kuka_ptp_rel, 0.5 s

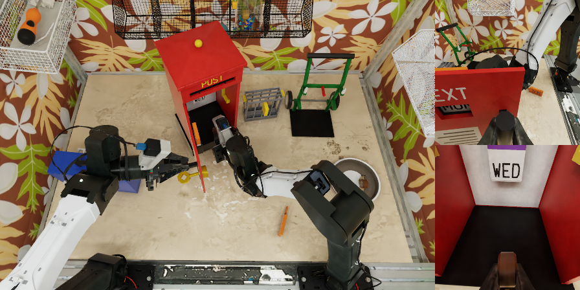R joints 42 116 56 40 13 3, 425 25 87, 83 44 -34, 47 -88 2, 17. L joints -10 64 45 -12 67 31, 246 102 256, 17 -96 -21, -99 -17 0, 17. Camera -5 10 855, 45 2 -89, 1 -100 -2

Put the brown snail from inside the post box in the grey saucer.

R: PTP_REL {A1 1.40, A2 -3.77, A3 -4.60, A4 0.50, A5 2.14, A6 0.76}
R: GRIP(12.8)
L: GRIP(10.5)
